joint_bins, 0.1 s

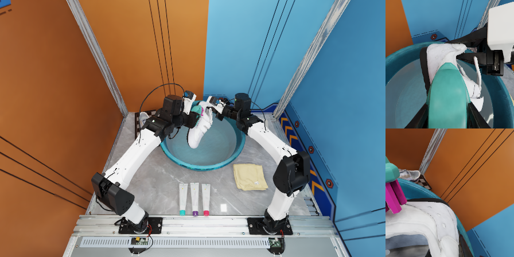R joints 22 105 96 -2 -29 -40, 491 -24 327, 62 76 -20, 71 -44 55, 22. L joints -29 89 99 -35 9 -6, 398 51 350, 67 -56 -48, -57 -81 16, 43. Camera -124 57 882, 64 1 -77, 1 -100 0

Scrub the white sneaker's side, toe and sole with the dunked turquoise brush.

128 128 128 127 128 128 0 126 120 116 130 127 128 0
